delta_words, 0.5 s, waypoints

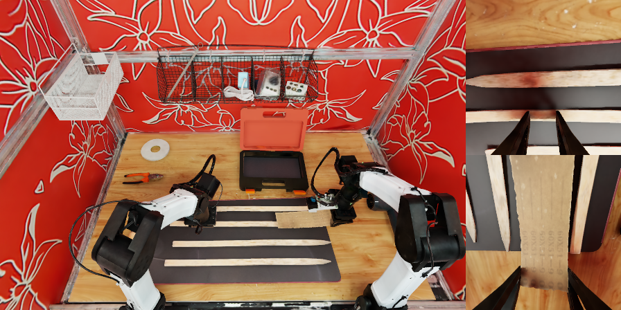R 328 823 420, -15 99 -3, -2 3 100, 58. L -113 855 418, 0 98 20, 100 1 -1, 37. Camera 875, -1 76 65, 100 1 0

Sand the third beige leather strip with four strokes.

R left 83 up 4 near 7 tipnear 1 cw 3 tipleft 1 close 16 L left 2 down 11 near 6 tipnear 1 open 1
